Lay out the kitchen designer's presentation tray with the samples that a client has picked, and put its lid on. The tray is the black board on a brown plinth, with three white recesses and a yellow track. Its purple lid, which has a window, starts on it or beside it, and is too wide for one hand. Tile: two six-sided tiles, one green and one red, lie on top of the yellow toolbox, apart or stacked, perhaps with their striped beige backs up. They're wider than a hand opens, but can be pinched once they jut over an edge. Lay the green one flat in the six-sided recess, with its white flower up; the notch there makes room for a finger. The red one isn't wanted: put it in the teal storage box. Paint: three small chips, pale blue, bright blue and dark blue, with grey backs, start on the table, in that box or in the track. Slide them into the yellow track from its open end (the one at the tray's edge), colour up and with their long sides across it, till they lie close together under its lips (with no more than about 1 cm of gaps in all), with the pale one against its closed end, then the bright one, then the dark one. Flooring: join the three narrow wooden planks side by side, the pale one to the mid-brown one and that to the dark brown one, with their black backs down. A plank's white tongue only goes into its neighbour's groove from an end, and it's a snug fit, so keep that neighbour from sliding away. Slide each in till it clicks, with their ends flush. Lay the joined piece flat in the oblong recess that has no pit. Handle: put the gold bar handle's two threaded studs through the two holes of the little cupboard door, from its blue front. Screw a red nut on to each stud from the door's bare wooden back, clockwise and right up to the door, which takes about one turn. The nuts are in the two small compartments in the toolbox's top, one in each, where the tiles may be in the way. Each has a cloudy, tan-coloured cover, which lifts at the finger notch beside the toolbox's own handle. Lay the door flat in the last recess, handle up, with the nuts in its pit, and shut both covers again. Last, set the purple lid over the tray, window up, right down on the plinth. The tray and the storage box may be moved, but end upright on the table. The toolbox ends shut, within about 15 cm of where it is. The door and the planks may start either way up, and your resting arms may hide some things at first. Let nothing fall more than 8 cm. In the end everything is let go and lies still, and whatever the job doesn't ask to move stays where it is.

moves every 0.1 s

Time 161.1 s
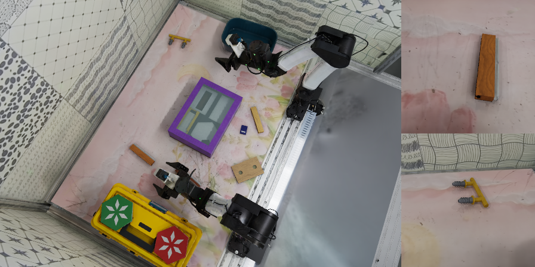C572 R516765429418530549551499586088 L457777299424544547550494587088

R501502492504490496495 L507499508495512503494
R501504484508480493495 L514497515490523506494
R502506476511471490491 L520496522486533509490
R501505471513466489494 L523492526485539511493
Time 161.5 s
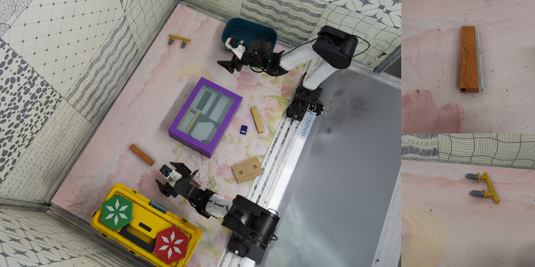C572 R517767426414534537536490593080 L460778302432547557565503576078

R500504466514463489491 L524490529485542512490
R500506463514461488494 L524489530485543512493
R500506463514460488491 L527490530485544512491
R500504464514460488494 L529492529484545512494
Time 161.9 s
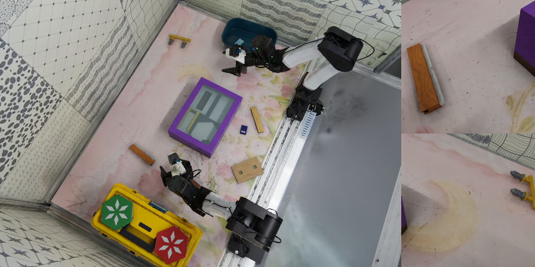C572 R518770419410542514505477597071 L464776310450550571586518548067

R499501465514460489491 L532494528484545511490
R501501465514460489494 L533496527484545510493
R504504465513460489492 L536499526484545509490
R506507465512460488494 L538503524483545508494
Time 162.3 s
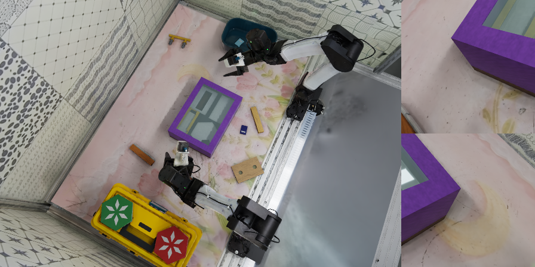C572 R517770410416552486463463585059 L470772320476558578593536501054

R508511464511461487491 L539505521482544507491
R510514462511461485494 L539505519482544506493
R513514461510461485491 L532505510487532503500
R514513461510461485494 L525506501492520499500
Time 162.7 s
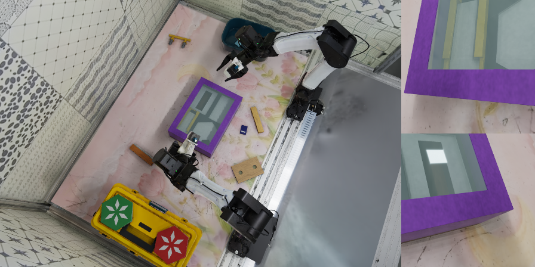C572 R517772403432565467432459560048 L476771327498569573583542463046

R514510471506472488500 L520507495495511497500
R514507480502482492500 L514504497498507496500
R513505488499491494500 L510501500500505497500
R508502492498495496500 L508499502500504497500
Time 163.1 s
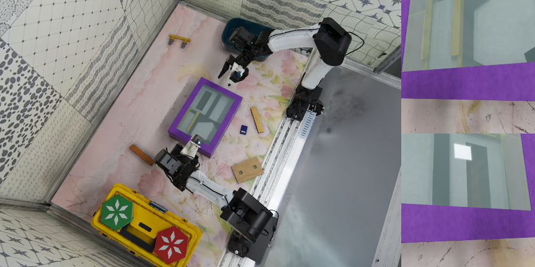C572 R520774399443572460419461545047 L479773325502571570581540457046

R504500494497497498500 L506499502501503497500
R502499495497498498500 L504498503
R501498496497498499500 L503498502
R501498496 L501498502
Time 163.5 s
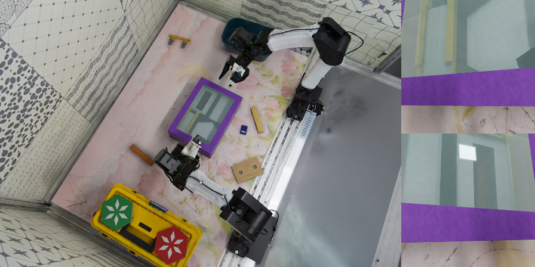C572 R521775398445572458418463544047 L481773326505571570581538455046

R500498497
R500499498
hold
hold
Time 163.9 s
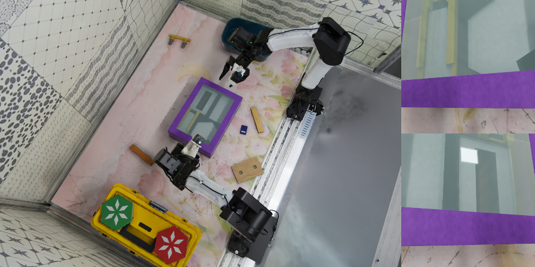C572 R521774397446572456417464543047 L481772326506571571581538455046

hold
hold
R498509498 L500510502
R497517496 L500518503
R496525495 L501526504
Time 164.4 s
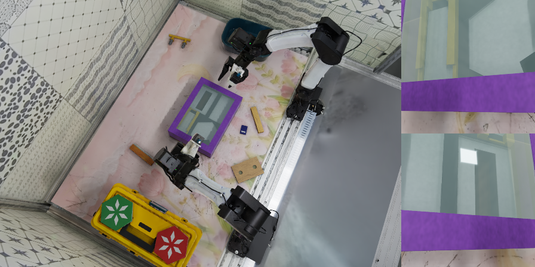C572 R520775397445571456417463543047 L480774327506570571580539455046

R498530494 L502530502499498500500
R499527497 L502527501
R499522500501503501500 L500522500
R499514502502503501500 L497514499
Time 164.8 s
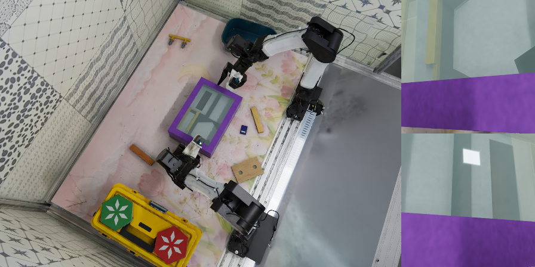C572 R520783395446571455417464543047 L482782328507570571581538454046

R500509502502503501500 L497509498
R500506501 L498506497
R502506501 L499506496
R504507501 L500507495
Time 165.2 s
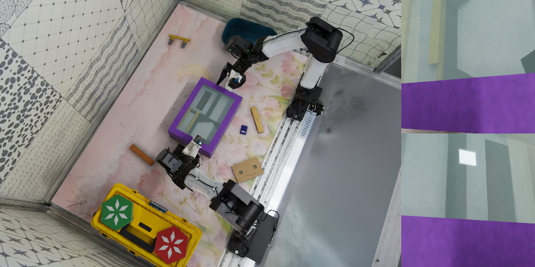C572 R519784395444570456418462543047 L481782329506570572580539455046

R505507501 L501507495
R504506501 L501506495
R502503501 L500504497
L499501499
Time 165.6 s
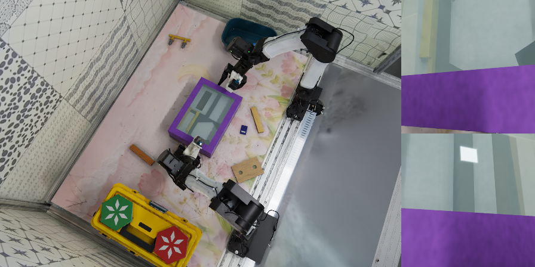C572 R520785395445572457418463544047 L481784328505571570581538456046

hold
hold
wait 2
R499498498 L502499502
R497498496 L503499504
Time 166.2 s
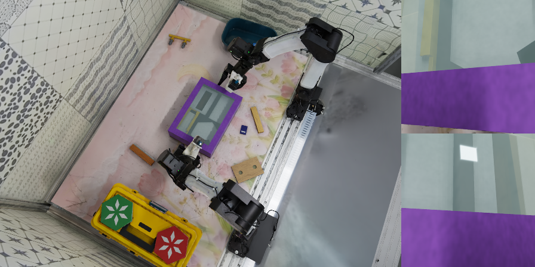C572 R520786395445572457418463544047 L481784328505571570581538456046

R497498494 L504499506
R496498494500499500500 L504499507
R495494489497497502500 L508495511504503499500
R494490484495495504500 L512491515507506498500
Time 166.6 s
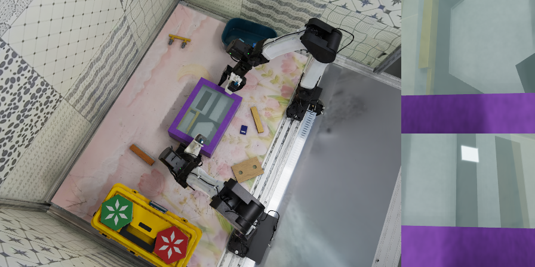C572 R519786393446572457418464544047 L482784330505571570581538455046

R492486478492492506500 L516487518509508497500
R491483471490489508500 L521484523512511495500
R491483472490489509500 L520484522512511495500
R491483472491489509500 L520484522512510495500
R491483472491489508500 L520484522511510495500
R491483472491489508500 L520484522511510495500
R491483472491489508500 L520484522511510495500
R491483473491489508500 L520484522512510495500
R491483473491489508500 L520484522512510495500
R491483472491489509500 L520484522511510495500
R492479472490489508500 L520480522511510495500
R492474472490489508500 L520476521511510495500
R492467472490489508500 L520468521511510495500
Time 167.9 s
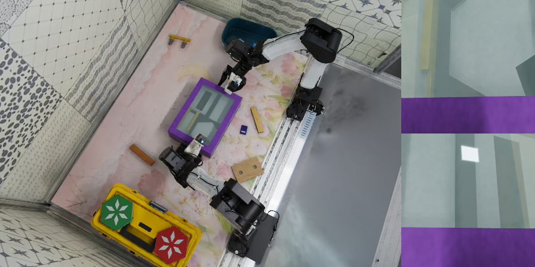C572 R519786393446572457418465545047 L483783330505571570581538455046

R492459472490489508500 L520460521511510495500
R492451472491489508500 L520451521511510495500
R491446473491490509500 L520443522512510496500
R491444473491490509500 L520440522513510497500
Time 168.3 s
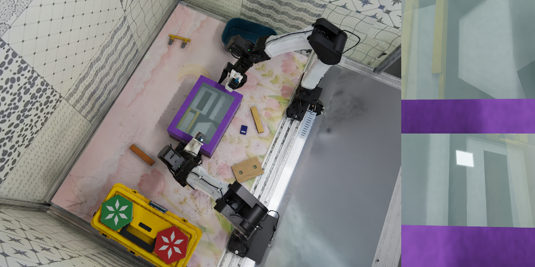C572 R519778393446572457418464544047 L482777330506571570581537455046

R492445473490490508500 L521441522513510496500
R493456473490490507500 L522452522512511496500
R494466473490490507500 L522461522512511496500
R494474473490490507500 L523469522512511496500
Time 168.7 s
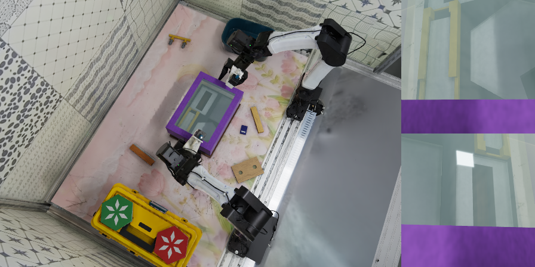C572 R519772393446572457417465544047 L482772330506572569581537455046

R493475473490490508500 L522470522512511496500
R492474474491490509500 L520469523513511497500
R491474474491490509500 L520469523514511497500
R490474475491490509500 L519469524514510498500
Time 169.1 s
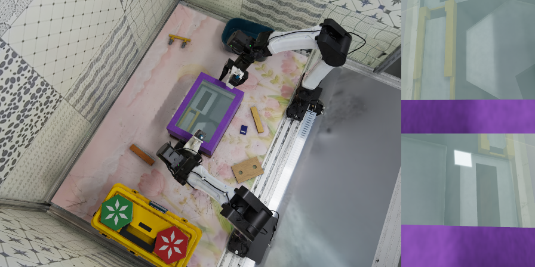C572 R520772392447572456417466544047 L483772329507572569582536455046

R490473475491490509500 L519469524514510498500
R477474482491490510500 L506468532514511498500
R464474489491490510500 L493467539514511498500
R452476494491490510500 L483468547514511499500
R448479494490489510500 L481472549514511498500
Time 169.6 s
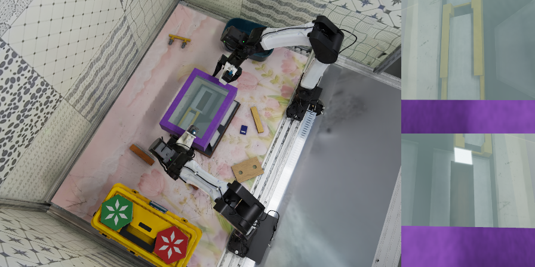C572 R511771397446572457418464544047 L474770334505572569581537455046

R450480491490489509500 L484474548514512497500
R451479489489488509500 L486474549514512496500
R451479488489488509500 L487473550514512496500
R452480487488488509500 L490473550513513496500
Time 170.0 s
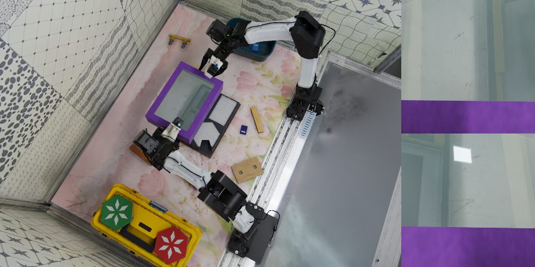C572 R497771405444572458418462544047 L460770341503572569581539456046

R453481485488488508500 L492474551513513495500
R453481482487487508500 L494476551513513494500
R453481480487487507500 L495477551513513494500
R453482478486486507500 L497478551512514493500
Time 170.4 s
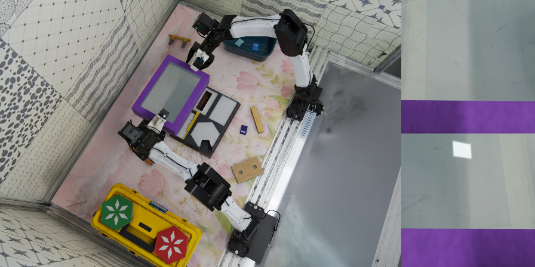C572 R483771412443571459419460544047 L446769349501572569580541456046

R454483476486486507500 L499478552512514493500
R454484474486486507500 L502479553512514493500
R466491467485486506500 L513487547512514492500
R476499461485486505500 L523496541512515491500
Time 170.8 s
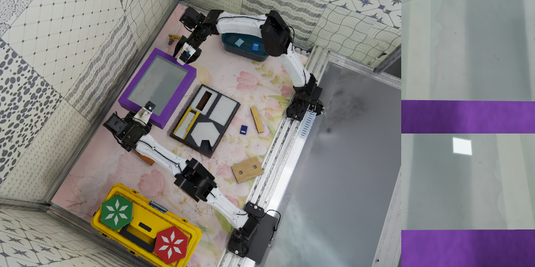C572 R471771419441571461420458543047 L434768355499572570579543457046

R487507455485485505500 L534505535511515490500
R489511454485485506500 L537508534512514491500
R489511454486486507500 L536508534513514492500
R488513454486486509500 L536509535514514493500
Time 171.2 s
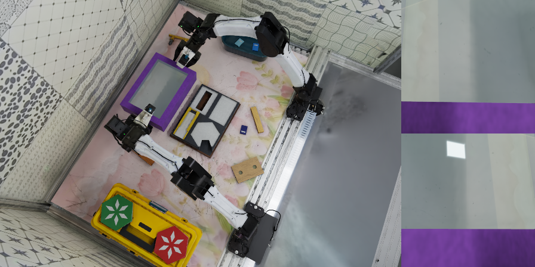C572 R471779419444572459418462544047 L434777355502574568580539455046

R487510455486486509500 L535505535515514494500
R487507455487486510500 L534503536515514495500
R487503455487486510500 L533500536515514495500
R487500455487486510500 L533498536515514495500
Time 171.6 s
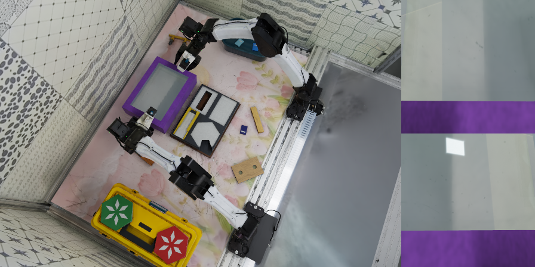C572 R471785419445572459418462544047 L435783355502574568580539455046

R487500455487486510500 L533499536515514494500
R488503455486486509500 L534500535514514494500
R489499454486486508500 L535497535514514493500
R489495454486486508500 L535492535514514493500
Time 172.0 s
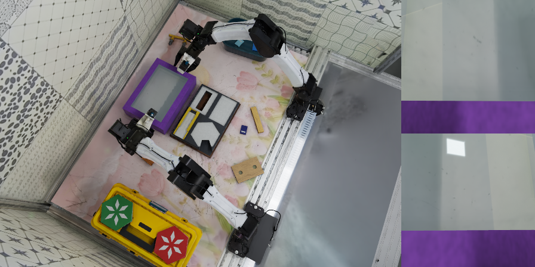C572 R470789419444572459419461544047 L434787356501573568580540456046

R489490454486486509500 L535488535514514494500
R490489454486486509500 L535486535514515494500
R490489454486486508500 L536486535514515493500
R490489454486486508500 L536486534514515493500
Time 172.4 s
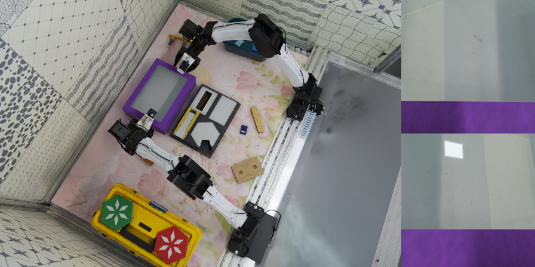C572 R470789419444572459419461543047 L434787356501573568580540456046

R490489454486486508500 L537486534514515493500
R490489454486486508500 L537485534514515493500
R490489454486486508500 L537485534514515493500
R495494471490491506500 L524490521510510495500
R499499488493495503500 L511495507506506497500
R504500500495497502500 L502496496504503498500
R508501512497499501500 L494497486502501499500
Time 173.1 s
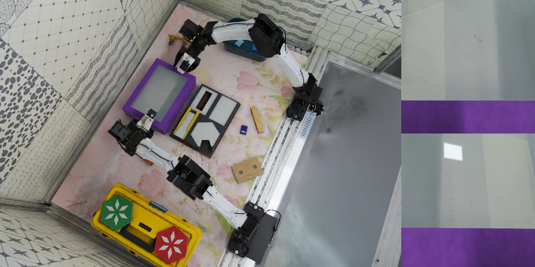C572 R470789419443571458419460543047 L434788355502572569580540456046

R511487516497499500500 L492483482
R513473517497499500500 L490466480
R515456517495506496500 L499455473502493497500
R515441513493511493500 L509445469502486496500
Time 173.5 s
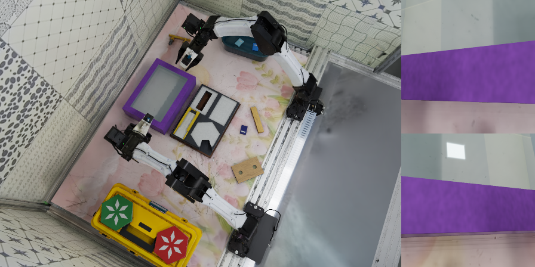C572 R474786424445572458419466547047 L433785348502574567584536458046

R520436510489520488500 L524448460502476493500
R523437512488528484500 L525452455502467494500
R528454513486534481500 L523461451501461493500
R530471517485538479500 L518467450501458493500
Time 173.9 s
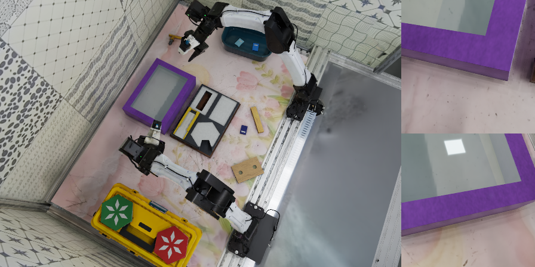C572 R479769426445575464430481569047 L447775332491577564595525483046

R531487518485540479500 L514470449500456493500
R533497517485541479500 L516472448500455492500
R533500516486542480500 L518472446500455491500
R531497518488542481500 L521474445499454491500
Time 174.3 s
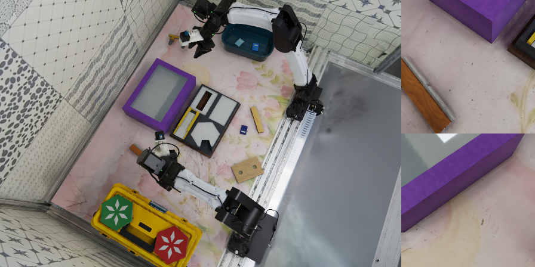C572 R488769429450582474460504591047 L457768316474580554596516523046

R529493519489543483500 L523476442498454490500
R529492520489543483500 L527480440497454488500
R531494519489543483500 L531484438497454486500
R532495518490543484500 L534486436496454485500
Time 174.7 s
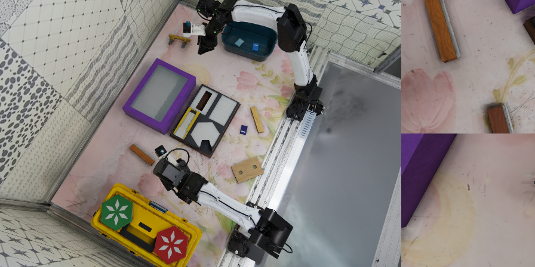C572 R494768433455588483495516599047 L465761302462583542582508557046

R533494518491544485495 L537488434496454484500
R534493517492544486495 L538489433495454484500
R533492518493544487500 L528496450495467487500
R534493518493545488500 L518501468495479491500
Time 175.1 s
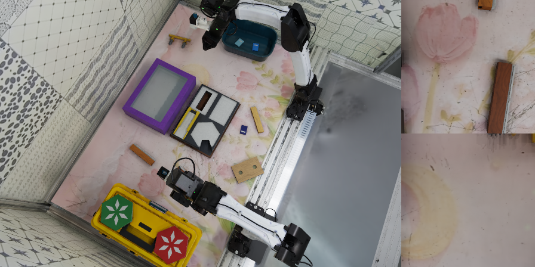C572 R502768438465593494543522588043 L477756284460589523551500586046

R534495518494545488500 L508504483496489495500
R535495517495546489500 L503501490497494498500
R535494517497546489500 L501499493498497499500
R535493516499546490500 L500499494
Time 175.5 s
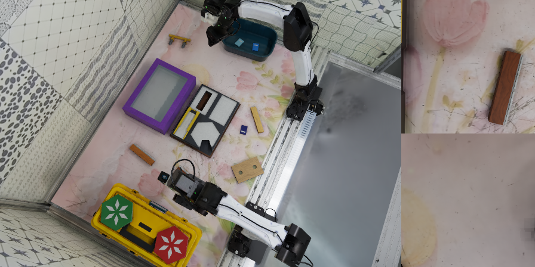C572 R509768441473596500574521564043 L478757282463591520546500589046

R535493517500546490500 L499498495
R536493518501547490500 L498497497
R537493518502547490500 L498497499
R537493518503547490500 L498497501
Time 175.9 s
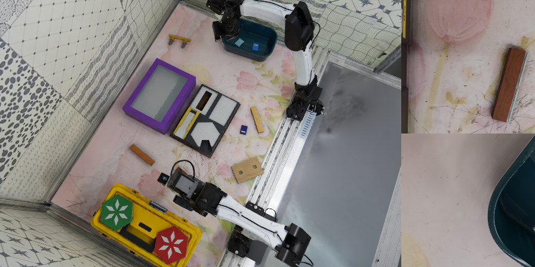C572 R517769446487599509597511520043 L479757281463591518544501590046

R537492518503547491500 L498496501
R537492519504547491500 L498496501
R536500520505547491500 L498497501
R535510520507547491500 L499498501
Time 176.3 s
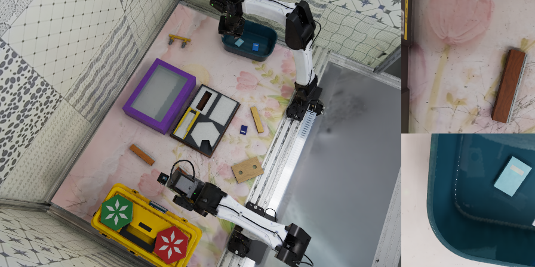C572 R525769451498599514597505476043 L478756281463591518544501590046

R535529519509546491500
R536547518510546491500
R528540515508533492500
R515523515507521495500
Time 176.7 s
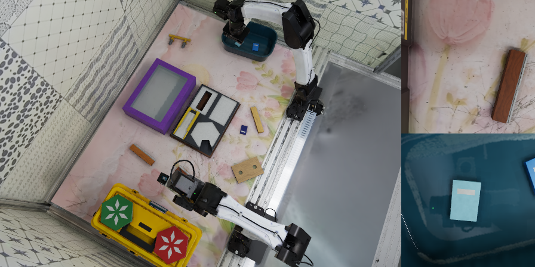C572 R533779453511598517582500443043 L478756281463591518544501590046

R506507514506511498500
R506502511504506498500
R507502508503503496500
R508502507502502496500
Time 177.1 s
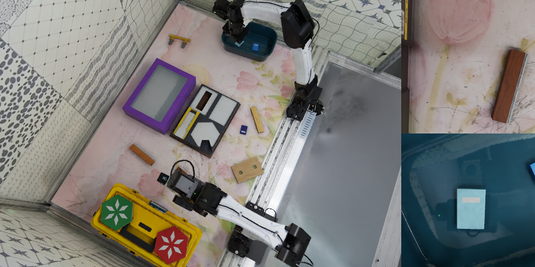C572 R533780455511597520577504437043 L478756281463591518544501590046

R507502505501501496500
R505503503500500497500
R503502502
hold
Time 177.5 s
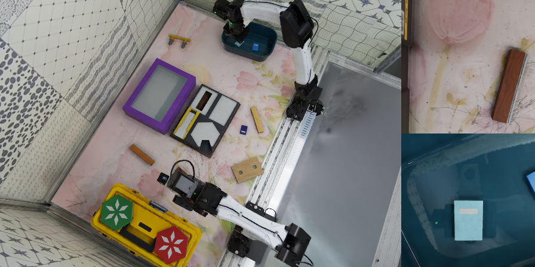C572 R535781457515597521576502436043 L478756281463591518544501590046

hold
R500498500
hold
hold
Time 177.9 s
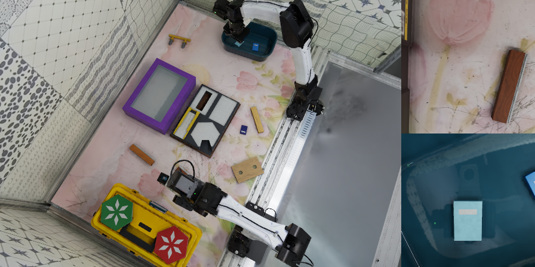C572 R535781457515597521576502436043 L478756281462591518544501590046

hold
hold
hold
R502512506502500501500
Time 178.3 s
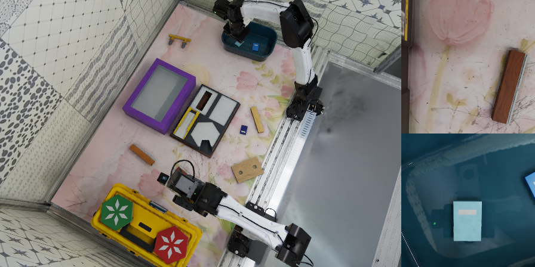C572 R535781457515597521577502436043 L478756281462591518544501590046

R504524513503501503500
R506532514502501502500
R506535512
R502530507500500500500
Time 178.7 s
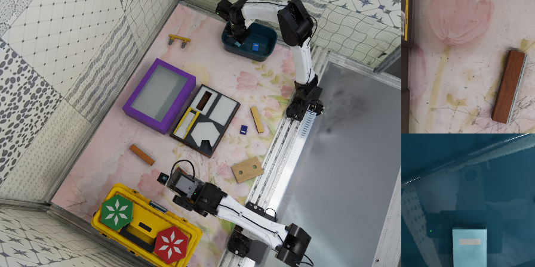C572 R537787460515597521576503435043 L478756281462591518544501590046

R501526501499500499500
R500517499
R501512498
R501508498
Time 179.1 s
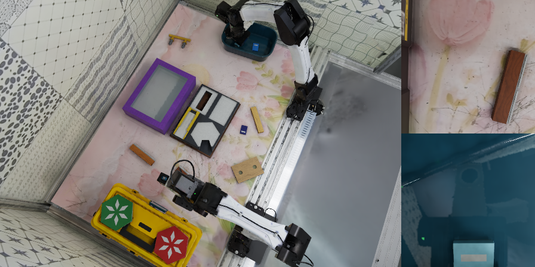C572 R537792461515597521576502435043 L478756281462591518544501590046

R501507497
R502507497
R502507497
R501505497
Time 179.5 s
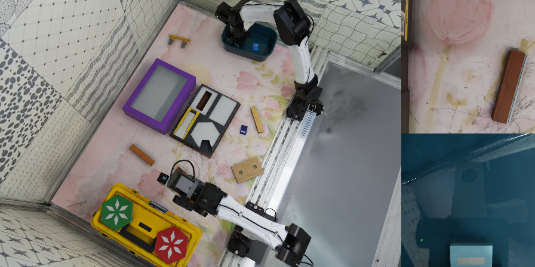C572 R538793461516597521576502435043 L478756281462591518544501590046

R500503498
R499502499
hold
hold
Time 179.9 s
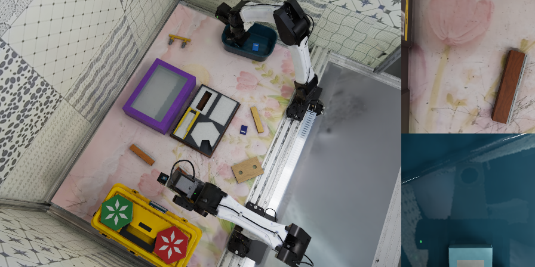C572 R538794461515597521576502435043 L478756281462591518544501590046

R501501499
R501502498
R501502498
hold
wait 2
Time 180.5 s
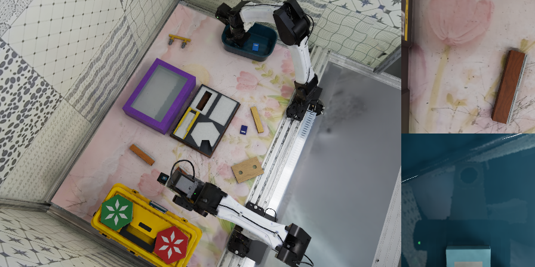C572 R538794461516597520576501435043 L478756281462591518544501590046

R501500499500500500460
R501500499500500500460
R501501499499500500475
R501500498499500500475
R501500498499500500475
R500488497
R501476497
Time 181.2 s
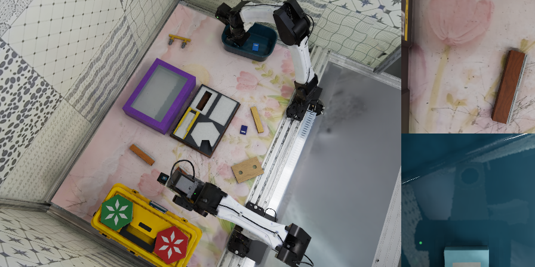C572 R538794461516597521576502435026 L478756281462591518544501590046

R490459492499495499490
R478443488501490500490
R463434483503484502490
R459435476503480502490
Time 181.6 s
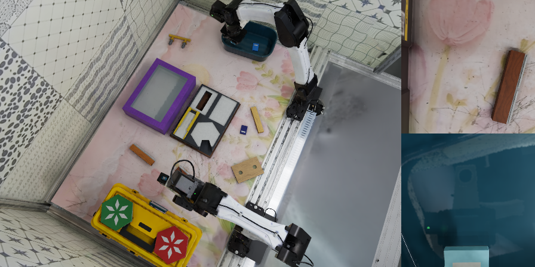C572 R532786458515597521580500440026 L478756281462591518544501590046

R461446469503478501490
R463457465503477501490
R464468460504476501490
R460473458505475502490
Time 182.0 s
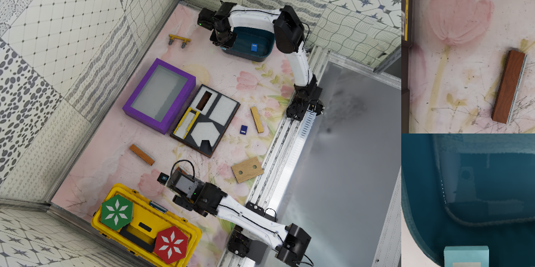C572 R518778442510597524593499464026 L478756281462591518544501590046

R456474459506474503490
R453474461506474504490
R453477462506474505490
R455483461506475503490
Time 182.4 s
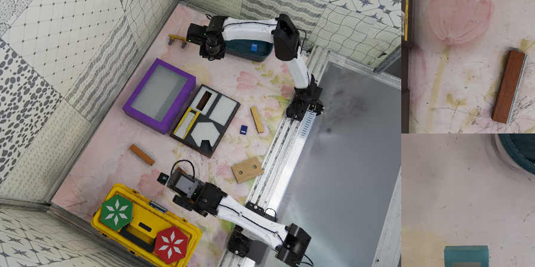C572 R505773426500596529600503491026 L478756281462591518544501590046

R459490458505475502490
R459492456505475502490
R463491453505474502490
R463489451506474504490
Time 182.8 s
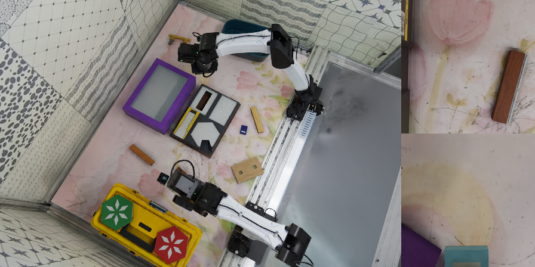C572 R496774411494595530599502514026 L478756281462591518544501590046

R466488448506474504490
R468489445505475505490
R471489443505475505490
R473489441505476505490
